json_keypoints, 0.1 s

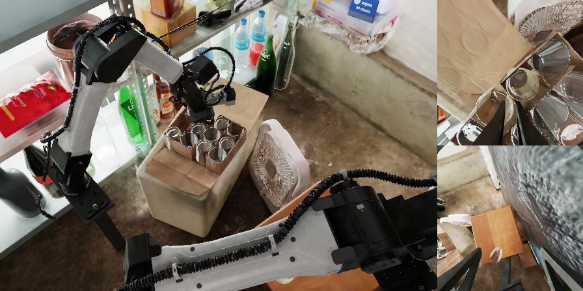R 286 -391 410, 50 -22 -83, -42 -91 -1, 94. L 432 194 69, 31 -20 -93, -51 -86 1, 17. Camera -32 -327 960, 39 40 -83, 72 -69 0
{"right": {"points": [225.7, -364.3, 510.1, 309.9, -339.1, 410.5, 262.5, -442.7, 409.4]}, "left": {"points": [394.5, 218.0, 179.9, 422.6, 178.0, 68.8, 441.6, 210.1, 68.3]}}

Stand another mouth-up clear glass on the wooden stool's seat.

{"right": {"points": [225.7, -364.4, 510.0, 310.0, -339.0, 410.5, 262.7, -442.8, 409.3]}, "left": {"points": [394.6, 217.8, 180.1, 427.0, 185.3, 68.8, 437.2, 202.5, 68.5]}}
